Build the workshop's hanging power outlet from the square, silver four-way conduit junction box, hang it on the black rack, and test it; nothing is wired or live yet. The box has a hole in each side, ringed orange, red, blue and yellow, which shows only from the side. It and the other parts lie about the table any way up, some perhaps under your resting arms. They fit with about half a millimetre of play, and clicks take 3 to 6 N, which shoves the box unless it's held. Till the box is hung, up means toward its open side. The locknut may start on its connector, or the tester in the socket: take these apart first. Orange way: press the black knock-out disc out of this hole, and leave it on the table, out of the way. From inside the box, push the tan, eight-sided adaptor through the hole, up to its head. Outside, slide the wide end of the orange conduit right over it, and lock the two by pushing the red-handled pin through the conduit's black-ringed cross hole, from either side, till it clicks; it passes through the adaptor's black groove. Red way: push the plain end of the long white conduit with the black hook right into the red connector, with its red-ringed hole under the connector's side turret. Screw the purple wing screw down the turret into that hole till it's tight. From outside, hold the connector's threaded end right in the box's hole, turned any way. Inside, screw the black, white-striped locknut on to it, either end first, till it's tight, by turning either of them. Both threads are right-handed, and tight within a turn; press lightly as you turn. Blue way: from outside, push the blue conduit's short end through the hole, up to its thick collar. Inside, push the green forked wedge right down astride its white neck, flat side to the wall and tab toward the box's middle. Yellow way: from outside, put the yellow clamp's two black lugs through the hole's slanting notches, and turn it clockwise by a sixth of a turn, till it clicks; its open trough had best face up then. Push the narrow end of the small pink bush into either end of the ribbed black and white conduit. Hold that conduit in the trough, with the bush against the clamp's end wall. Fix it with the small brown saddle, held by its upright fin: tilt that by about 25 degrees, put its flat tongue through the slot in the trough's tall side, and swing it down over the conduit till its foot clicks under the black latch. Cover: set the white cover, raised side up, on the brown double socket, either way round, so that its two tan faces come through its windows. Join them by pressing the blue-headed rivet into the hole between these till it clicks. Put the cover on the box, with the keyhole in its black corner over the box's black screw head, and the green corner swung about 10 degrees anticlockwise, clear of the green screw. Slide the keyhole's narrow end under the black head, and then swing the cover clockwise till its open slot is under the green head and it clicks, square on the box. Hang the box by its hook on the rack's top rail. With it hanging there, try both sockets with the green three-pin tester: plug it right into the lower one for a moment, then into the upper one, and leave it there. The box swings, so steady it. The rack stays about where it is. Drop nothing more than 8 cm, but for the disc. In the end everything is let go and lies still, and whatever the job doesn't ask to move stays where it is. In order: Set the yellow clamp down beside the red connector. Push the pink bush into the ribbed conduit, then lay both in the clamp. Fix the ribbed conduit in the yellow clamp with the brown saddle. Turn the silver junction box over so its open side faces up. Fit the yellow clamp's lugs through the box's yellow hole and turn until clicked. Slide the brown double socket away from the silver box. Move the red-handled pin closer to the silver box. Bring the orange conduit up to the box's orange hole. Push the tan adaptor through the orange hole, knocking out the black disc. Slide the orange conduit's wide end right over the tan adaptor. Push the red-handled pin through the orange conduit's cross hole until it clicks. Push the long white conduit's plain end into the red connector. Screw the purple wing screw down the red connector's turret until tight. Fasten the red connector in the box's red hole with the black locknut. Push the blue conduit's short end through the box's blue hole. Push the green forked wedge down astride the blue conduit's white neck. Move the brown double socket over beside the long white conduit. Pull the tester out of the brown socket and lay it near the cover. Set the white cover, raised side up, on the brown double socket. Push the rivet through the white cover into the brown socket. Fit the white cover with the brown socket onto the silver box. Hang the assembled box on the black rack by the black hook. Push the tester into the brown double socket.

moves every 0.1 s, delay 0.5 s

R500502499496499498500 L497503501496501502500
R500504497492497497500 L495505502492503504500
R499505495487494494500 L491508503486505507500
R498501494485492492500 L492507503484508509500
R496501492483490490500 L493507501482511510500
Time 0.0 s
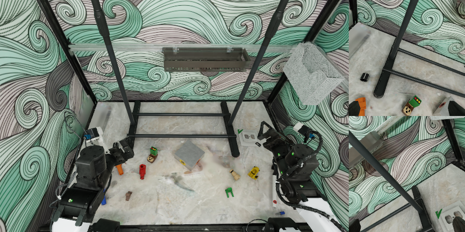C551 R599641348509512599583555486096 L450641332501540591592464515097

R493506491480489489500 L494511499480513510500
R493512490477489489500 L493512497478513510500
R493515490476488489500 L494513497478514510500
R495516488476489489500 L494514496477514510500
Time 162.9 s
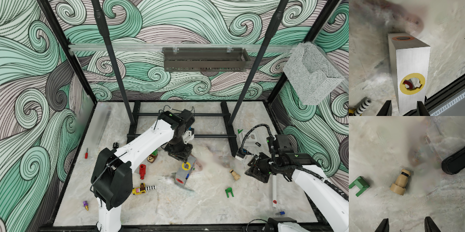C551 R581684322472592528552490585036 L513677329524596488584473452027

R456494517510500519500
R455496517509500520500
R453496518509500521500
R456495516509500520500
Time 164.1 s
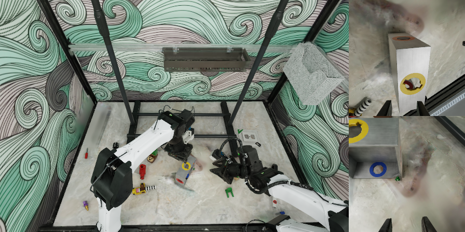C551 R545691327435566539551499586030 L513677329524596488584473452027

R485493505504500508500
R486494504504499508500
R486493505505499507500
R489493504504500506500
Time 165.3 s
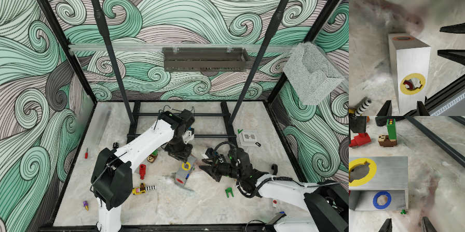C551 R534690331426552543550500586030 L513677329524596488584473452027

hold
hold
hold
hold
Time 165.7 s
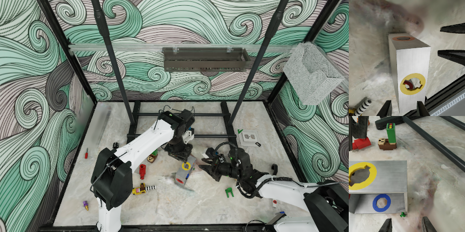C551 R534689331425550544551500586030 L513677329524596488584473452027

hold
R494505503
R489509506
R489508506
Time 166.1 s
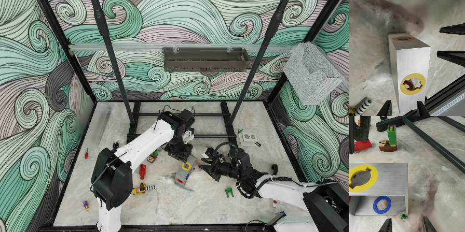C551 R533688331425549544550500586030 L513677329524596488584473452027

R490502511
R490495515504502501500
R489494516504502501500
R490494515504502501500
R491494514504502501500
R491495514504502501500
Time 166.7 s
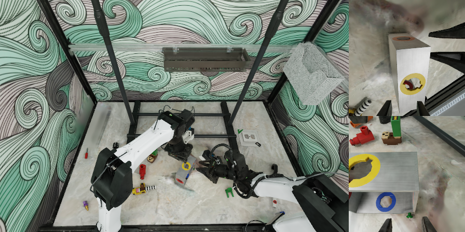C551 R531694330424552540548503587030 L513677329524596488584473452027

R491496514504502501500
R492495514504502501500
R494493513504503501500
R496492512504503501500
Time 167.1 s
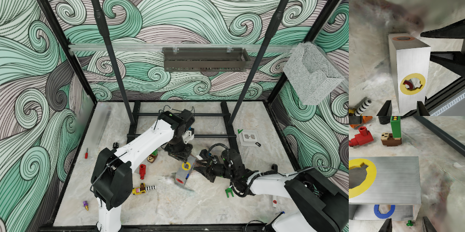C551 R528695331424552540548503588030 L513677329524596488584473452027

R497491511503502501500
R498492510503502500500
R498493510503502500500
R499494509502502500500
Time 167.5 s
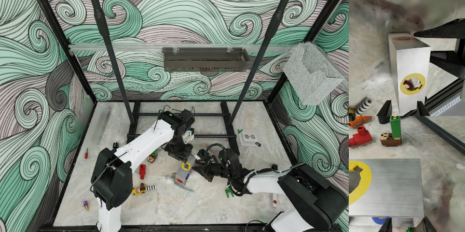C551 R526697333424551540548503588030 L513677329524596488584473452027

R499496507502502500471
R500498504501501500471
R501500502500501499489
hold
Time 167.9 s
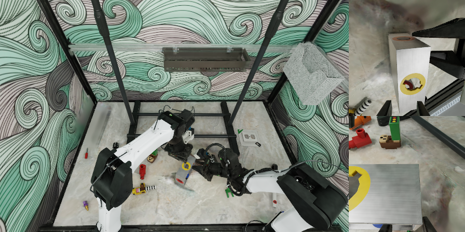C551 R526696333424550541548502588030 L513677329524596488584473452027

hold
hold
hold
hold
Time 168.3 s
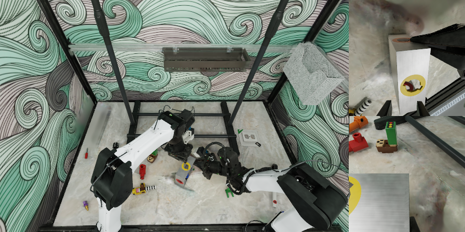C551 R525695335424549543549501587004 L513677329524596488584473452027

hold
hold
hold
hold
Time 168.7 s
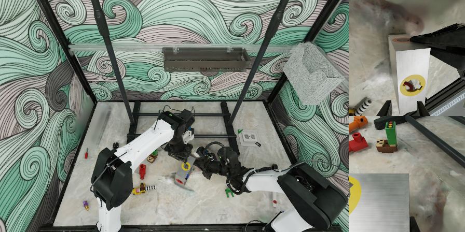C551 R525694335424550542549501587004 L513677329524596488584473452027

L494500504500498500500
L487500509500495500500
L478500515500492500500
L474498519501491500500
R500491499 L470496523502489499500
R500481499 L468494524502488499500
R501476499 L471493521502490499500
R498470499503498500497 L471491521503490499500
R494464501506495500497 L470491522503489499500
